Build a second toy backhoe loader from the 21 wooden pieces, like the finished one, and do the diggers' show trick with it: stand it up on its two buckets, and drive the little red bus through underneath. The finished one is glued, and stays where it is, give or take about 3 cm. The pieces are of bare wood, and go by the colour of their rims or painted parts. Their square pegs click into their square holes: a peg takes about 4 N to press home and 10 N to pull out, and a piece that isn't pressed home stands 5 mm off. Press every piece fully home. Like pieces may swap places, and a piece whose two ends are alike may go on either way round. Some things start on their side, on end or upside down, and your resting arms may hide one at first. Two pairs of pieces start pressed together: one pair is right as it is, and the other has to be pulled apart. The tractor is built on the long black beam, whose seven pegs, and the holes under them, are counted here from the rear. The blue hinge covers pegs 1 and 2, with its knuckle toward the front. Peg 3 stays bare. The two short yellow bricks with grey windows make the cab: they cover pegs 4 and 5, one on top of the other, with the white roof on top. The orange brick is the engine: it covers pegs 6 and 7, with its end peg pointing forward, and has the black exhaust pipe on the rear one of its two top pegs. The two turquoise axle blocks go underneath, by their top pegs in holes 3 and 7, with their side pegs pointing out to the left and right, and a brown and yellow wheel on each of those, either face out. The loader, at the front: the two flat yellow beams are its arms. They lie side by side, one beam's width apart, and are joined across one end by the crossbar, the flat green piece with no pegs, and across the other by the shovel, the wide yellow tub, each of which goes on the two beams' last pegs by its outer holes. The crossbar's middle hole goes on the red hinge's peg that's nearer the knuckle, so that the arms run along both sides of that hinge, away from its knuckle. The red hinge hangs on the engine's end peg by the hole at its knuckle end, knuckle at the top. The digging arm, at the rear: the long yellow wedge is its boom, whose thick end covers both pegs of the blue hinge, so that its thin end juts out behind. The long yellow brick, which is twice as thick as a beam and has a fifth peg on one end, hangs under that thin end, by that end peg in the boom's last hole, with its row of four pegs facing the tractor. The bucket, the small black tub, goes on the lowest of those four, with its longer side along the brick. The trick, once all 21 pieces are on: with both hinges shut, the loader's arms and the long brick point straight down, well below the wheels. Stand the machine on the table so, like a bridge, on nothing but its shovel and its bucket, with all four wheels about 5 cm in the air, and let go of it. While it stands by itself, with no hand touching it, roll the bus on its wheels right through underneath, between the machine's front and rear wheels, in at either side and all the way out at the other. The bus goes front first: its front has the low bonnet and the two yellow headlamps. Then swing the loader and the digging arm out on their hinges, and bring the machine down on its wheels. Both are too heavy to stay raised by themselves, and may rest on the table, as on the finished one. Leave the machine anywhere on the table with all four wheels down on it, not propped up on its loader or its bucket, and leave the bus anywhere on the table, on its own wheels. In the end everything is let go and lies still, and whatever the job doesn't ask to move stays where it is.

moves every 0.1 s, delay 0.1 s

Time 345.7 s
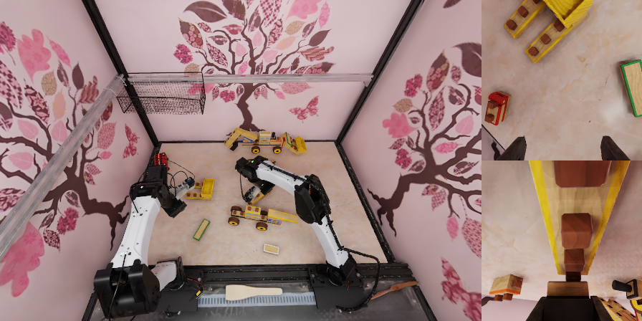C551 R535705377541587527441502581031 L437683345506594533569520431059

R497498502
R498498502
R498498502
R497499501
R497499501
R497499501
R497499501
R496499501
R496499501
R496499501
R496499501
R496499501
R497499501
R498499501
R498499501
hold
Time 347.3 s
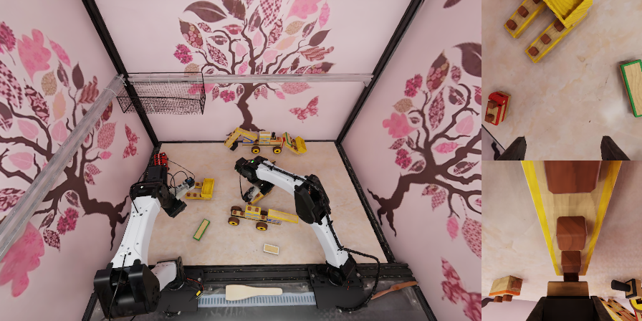C551 R535705377540587528442501581031 L437683345506594533569520431059

hold
hold
R498500501
R498500501
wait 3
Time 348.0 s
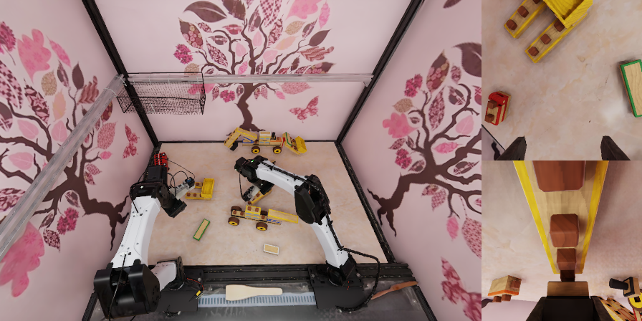C551 R534705377539587529442500581031 L437683345506594533569520431059

hold
hold
hold
hold
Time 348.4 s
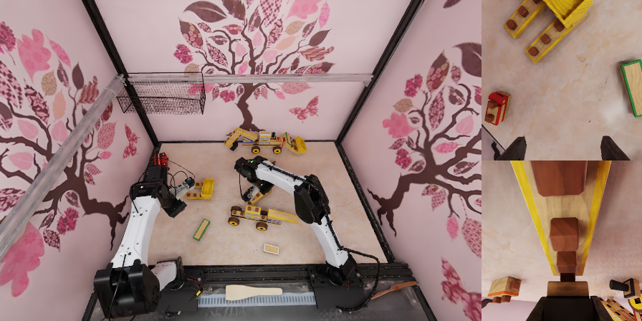C551 R534705377539587528442500581031 L437683345506594533569520431059

hold
hold
R500499499
R500499499
R501499498
R502499498
R502500498
R502500498
R502500498
R502500498
R502500498
R502500498
R502501498
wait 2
R500499501
hold
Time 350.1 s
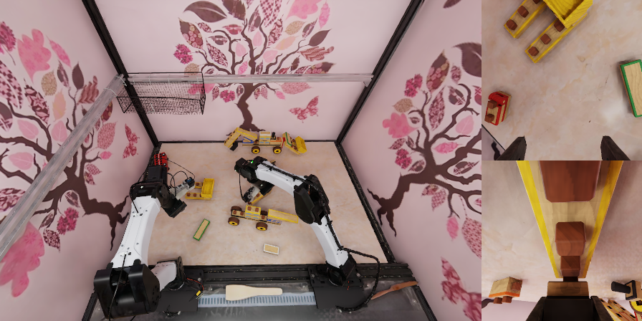C551 R535706377540587528442501581031 L437683345506594533569520431059

R500500500
hold
R500501500
hold
R500501501
R499502501
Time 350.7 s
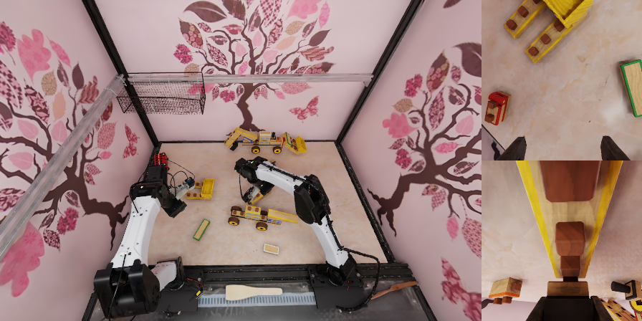C551 R535706377540587528442500581031 L437683345506594533569520431059

R499502500
R500502500
R500503501
R499504501
R500505500
R500511500499500500490
R500517500497500501490
R499521498496500501490
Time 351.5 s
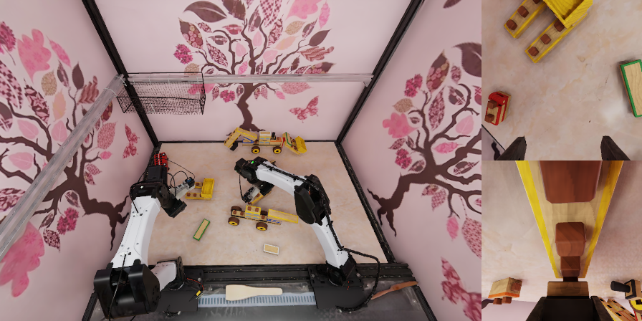C551 R535706377540587529442500581031 L437683345506594533569520431059

R498525496494500501490
R497524496494500501490
R498524496494500501490
R498524496494500501490
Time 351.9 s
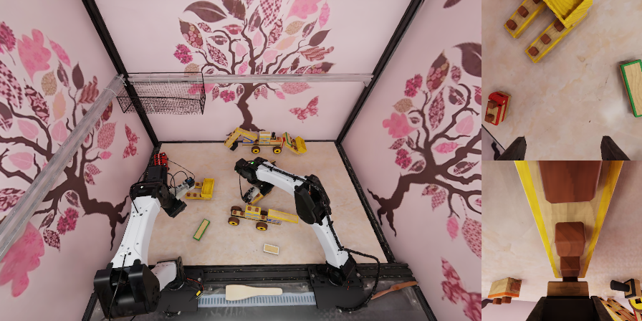C551 R535706377540587529441499581031 L437683345506594533569520431059

R497524496494500501490
R498524496494500501490
R498524496494500501490
R498524496494500501490
R498524496494500501490
R497524496494500501490
R498524496494500501490
R497524496494500501490
R498524496494500501490
R498515499497500501490
R498507503500500501490
R499505503
R500503502499500500490
R499503501
R499503502
R499503501
R499503502
R499504501
R499504501
R499503501
R499503501
R499503502
R500503502
R501503501
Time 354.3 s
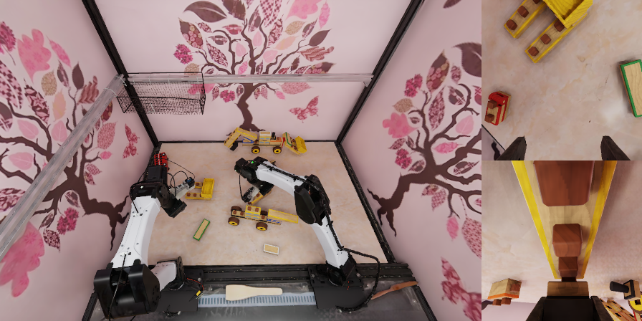C551 R534706377539587528442500581031 L437683345506594533569520431059

R501503501
R501503501
R499491503501500501490
R497480505503501502490
R499485502502501501490
R503490498500500499490
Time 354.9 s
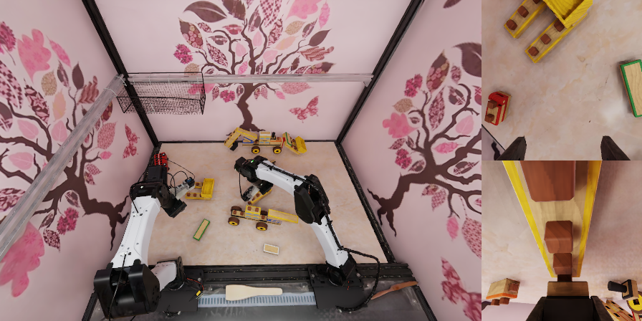C551 R533705378538588529442498581031 L437683345506594533569520431059

R506496494499500497490
R503497493499499497490
R500497493499498497490
R498498492499497497490
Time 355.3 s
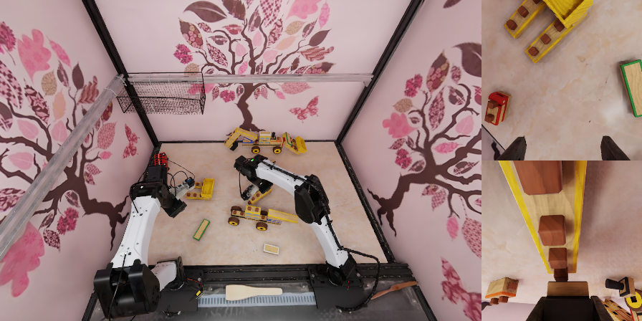C551 R533704378537588529442498581031 L437683345506594533569520431059

R500498493499498498490
R502498495
R503497496
R504497496
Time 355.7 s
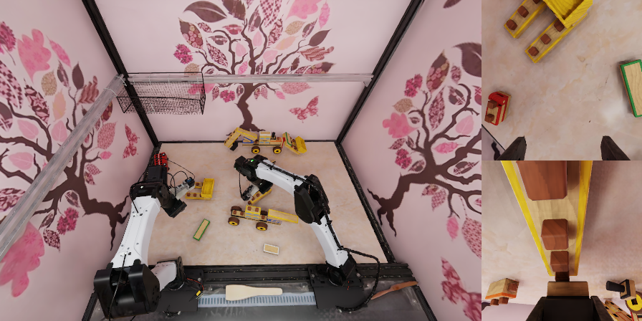C551 R533705377537589528441499581031 L437683345506594533569520431059

R503496497
R502496497
R502494498
R503494498502500498490
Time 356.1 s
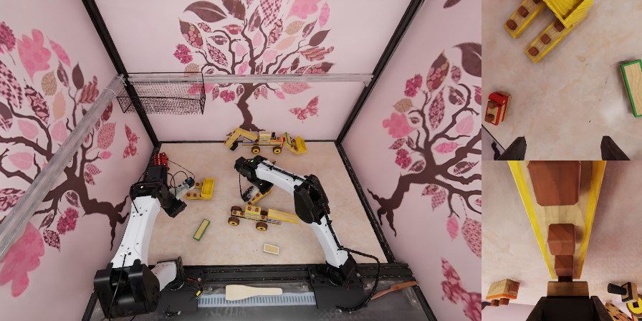C551 R533706377538589527441500581031 L437683345506594533569520431059

R503494498
R502494498
R502494498
R502494498
R503494499
R504494499
R504494499
R503494499
R501494499
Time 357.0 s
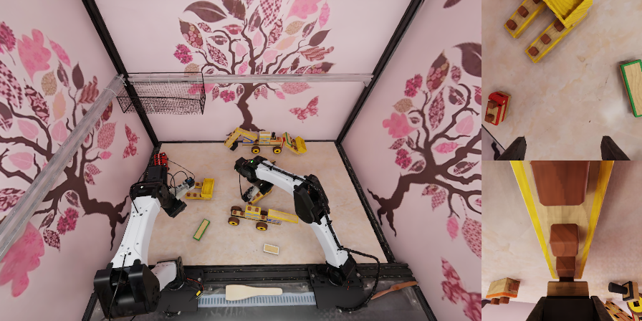C551 R534706377540587528441501581031 L437683345506594533569520431059

R500494499
R499494500
R499495500
R498495501
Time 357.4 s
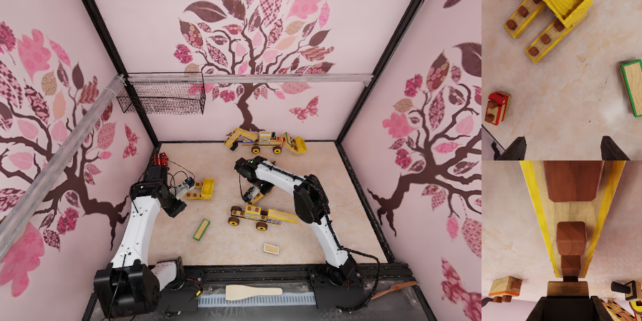C551 R535706377540587527441502581031 L437683345506594533569520431059

R498496501
R498498501
hold
hold
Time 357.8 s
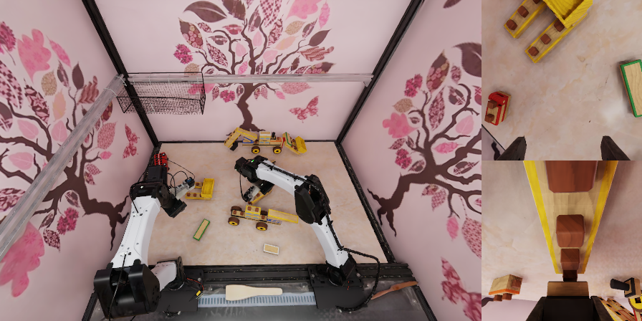C551 R535705377540587528441501581031 L437683345506594533569520431059

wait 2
R497498499
R494497497500498501490
R494497497
R497498499
R501499502500500501490
R503501503
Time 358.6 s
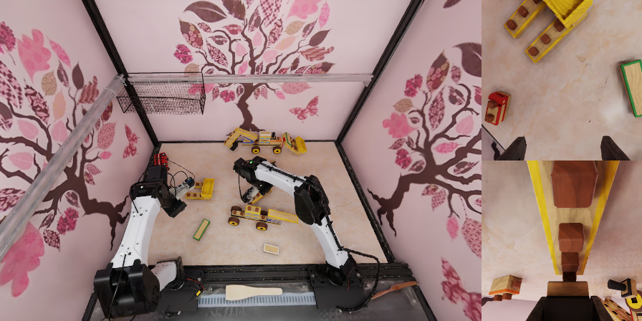C551 R533704376539587529440501580031 L437683345506594533569520431059

R503502503
R502502502
R502502502
R502503502
R503503502500501501490
R503503503
R503503503
R503503503
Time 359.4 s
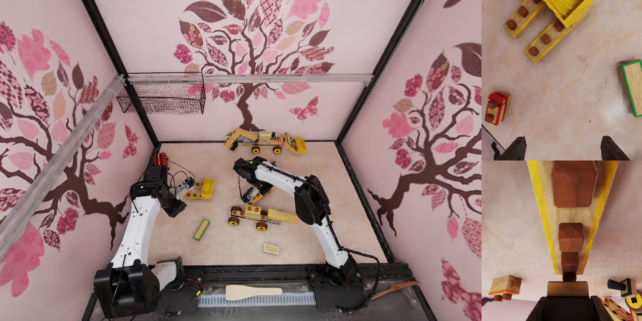C551 R533704376539587529440500580031 L437683345506594533569520431059

R504503503
R504503503
R504502503
R503501502
hold
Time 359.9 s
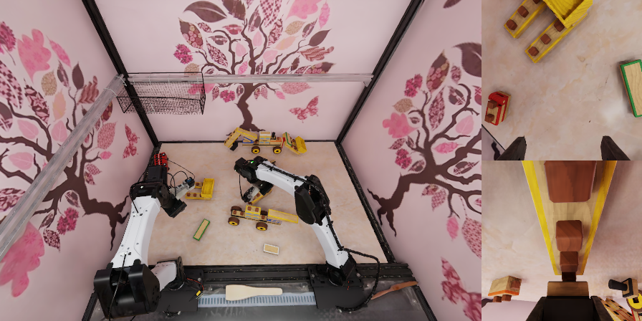C551 R534705377539587529441500581031 L437683345506594533569520431059

hold
hold
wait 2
R500500500
hold
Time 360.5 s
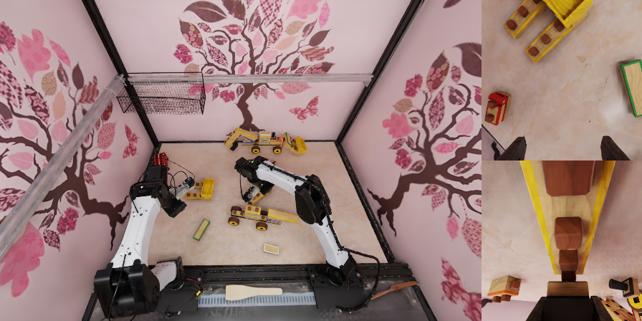C551 R534705377539587529441500581031 L437683345506594533569520431059

R500501500
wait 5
R500501500
hold
R500502500
R500502500
R500502500
R500502500
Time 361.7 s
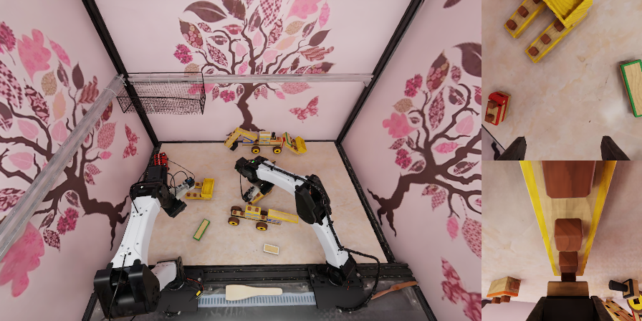C551 R534705377538588529441500581031 L437683345506594533569520431059

R501502499
R501503499
R500502500
R499501501
hold
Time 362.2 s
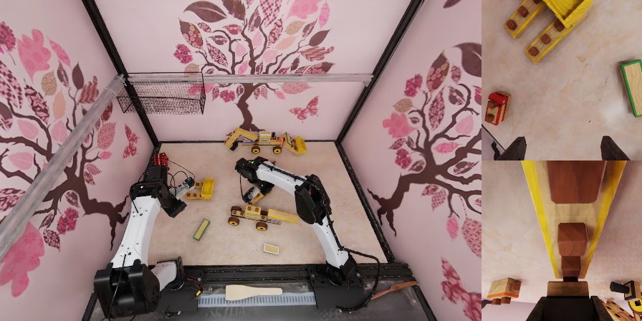C551 R535706377539588529441500581031 L437683345506594533569520431059

hold
R499502501
R499502501
R499502501
R500503500
R500504500
R498511499499500499490
R496517497
R496521495498500498490
R496524493497501498490
R497523493496501498490
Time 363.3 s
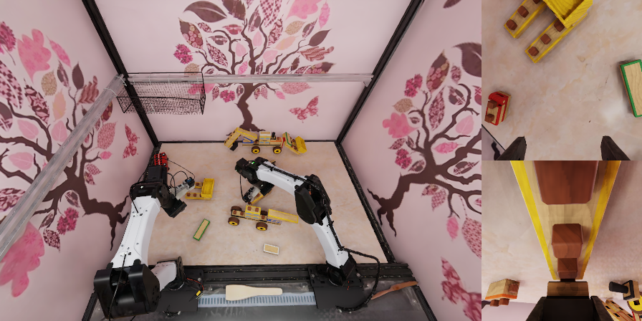C551 R534707377539588529441499581031 L437683345506594533569520431059

R497520493496501498490
R498518493496501498490
R498518493496501498490
R498518493496501497490
R498518493496501498490
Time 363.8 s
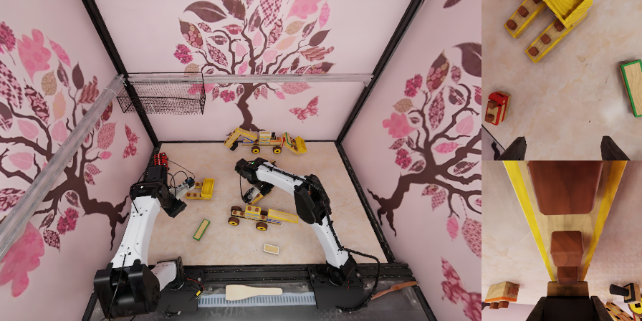C551 R534708377539588529441499581031 L437683345506594533569520431059

R498517494496500498490
R498513494497500498490
R499512495497500499490
R499512495497500499490
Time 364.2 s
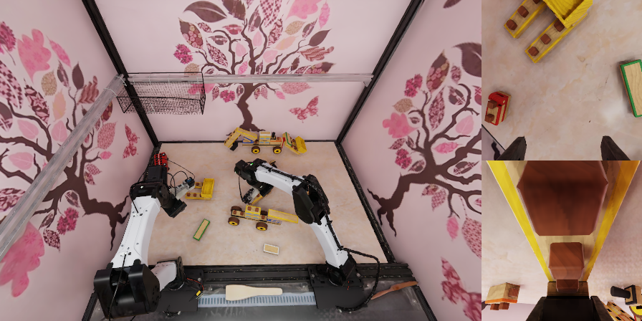C551 R534709377540587529441500581031 L437683345506594533569520431059

R500512496496500500490
R501512496495501502490
R501511496494500503490
R501511496493500504490
R499511495492500505490
R499511495491500506490
R499511495492500506490
R499511495492500505490
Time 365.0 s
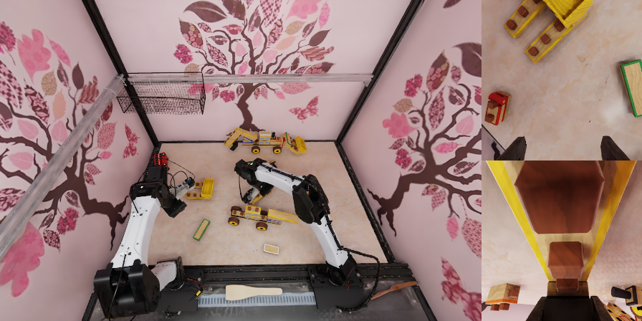C551 R534709377540587528442500581031 L437683345506594533569520431059

R499511495493499505490
R499511495493499505490
R498503498497499503490
R497496501501499501490
R498493501
R500490501
R501491501
R501491501
R501491501
R501491501
R501491501
R500491501
R500491501
R500491501
R500491501
R499492500
R499492500
R499492501
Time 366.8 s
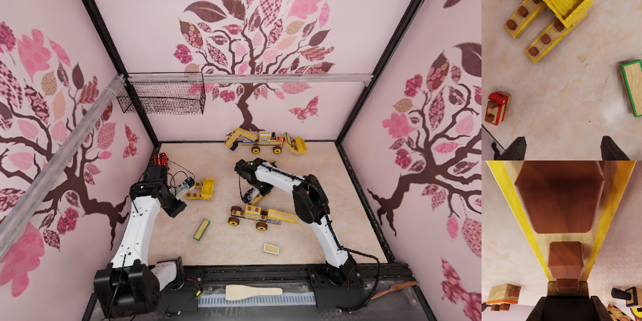C551 R534709376539588527441501581031 L437683345506594533569520431059

R500493503
R500493504
R500494504
R500495503
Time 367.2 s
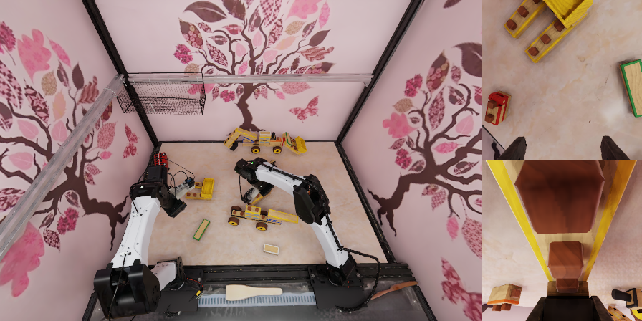C551 R534708376538589527441501581031 L437683345506594533569520431059

R501497503
R501499503
R501500503
R501500503
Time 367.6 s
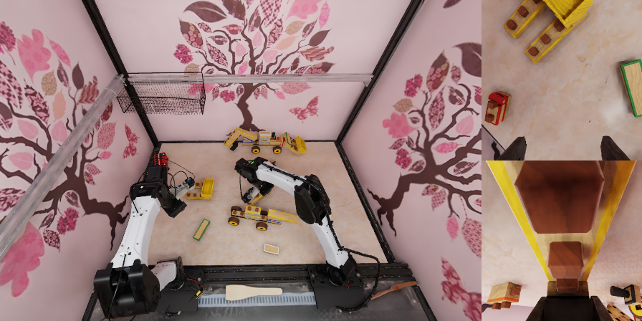C551 R534707376538589527441500581031 L437683345506594533569520431059

R501500502
hold
hold
hold
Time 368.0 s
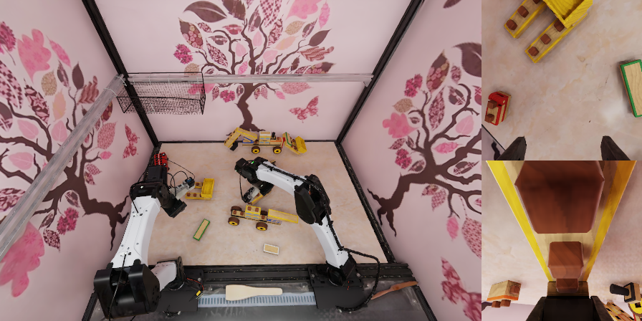C551 R534707377538588528441500581031 L437683345506594533569520431059

hold
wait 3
R498490502501500501490
R496478504503500502490
R499484502501500501490
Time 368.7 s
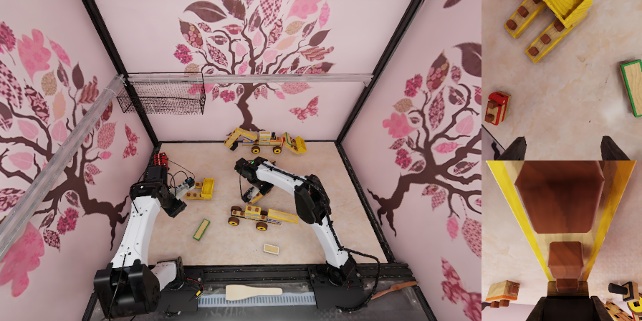C551 R533705378537588530441498581031 L437683345506594533569520431059

R503494497499500499490
R506501494497500497490
R501503493497499497490
R498502494498498498490
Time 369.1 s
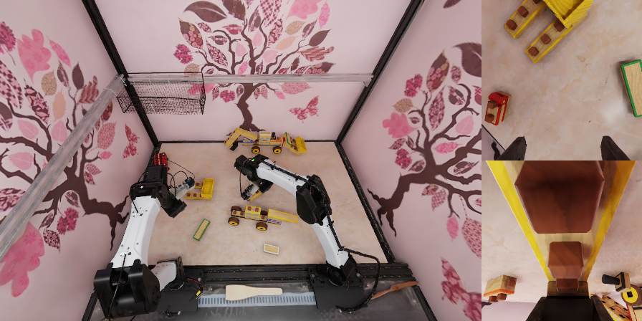C551 R533703378536588531441496581031 L437683345506594533569520431059

R497502495498498498490
R499504495498499498490
R502506495497499497490
R504507495497500497490
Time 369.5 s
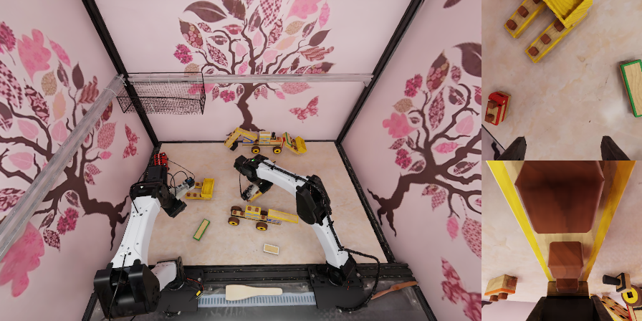C551 R533703378536588531441496580031 L437683345506594533569520431059

R504507496497500497490
R505507496497500497490
R505507496497500497490
R505508497497500497490
R506508497497500497490
R506508497497501497490
R505508496497500497490
R505508496497500497490
R505508496497500497490
R505508496497500497490
R505508496497500497490
R504508496497500497490
R503507497498500498490
R502506499
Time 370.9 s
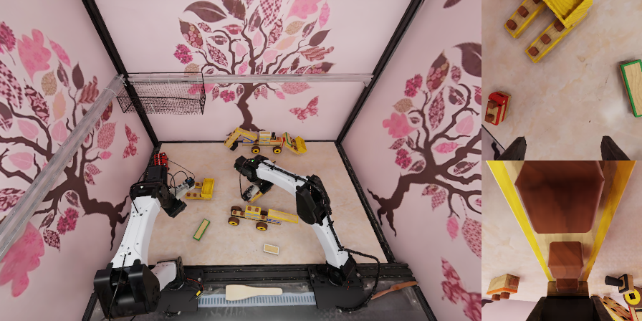C551 R533703377538588530441498580031 L437683345506594533569520431059

R501506499
R500504500
R500503501
R500503501
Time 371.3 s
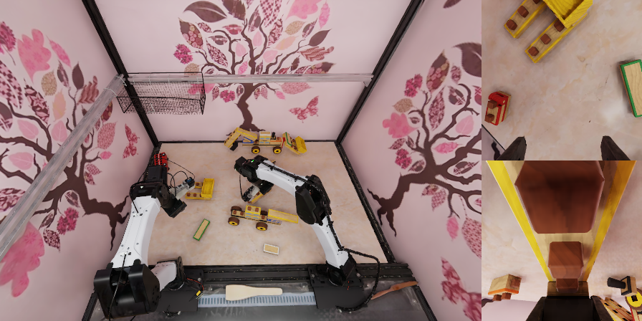C551 R534704377539588529441500580031 L437683345506594533569520431059

hold
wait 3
R500502501
R501505502
R501505501
